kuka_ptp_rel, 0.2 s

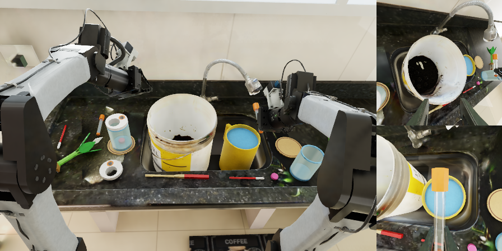R joints -13 90 61 -27 -17 -7, 398 -269 184, 59 17 -79, 5 -98 -17, 13. L joints -5 100 89 -40 33 -8, 441 97 284, 47 -59 -66, -31 -81 50, 41. Camera -120 6 702, 70 -6 -71, -4 -100 4

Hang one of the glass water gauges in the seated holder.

R: PTP_REL {A1 2.35, A2 -2.07, A3 -2.22, A4 3.13, A5 -2.23, A6 -0.06}
R: GRIP(7.3)
L: PTP_REL {A1 -0.05, A2 -0.06, A3 -0.10, A4 -0.03, A5 -0.01, A6 0.05}
L: GRIP(39.7)
